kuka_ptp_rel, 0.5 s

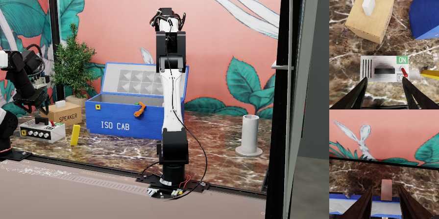R joints 23 124 138 -49 13 10, 561 -110 275, 79 9 -61, 12 -99 1, 51. L joints -8 41 35 -54 0 -2, 188 293 108, 48 -3 -88, -4 -100 1, 74. Camera -973 -642 518, 90 34 -27, 35 -94 0

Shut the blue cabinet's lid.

R: PTP_REL {A1 -0.35, A2 2.34, A3 2.26, A4 0.29, A5 -0.33, A6 -0.12}
R: GRIP(51.5)
L: GRIP(74.7)
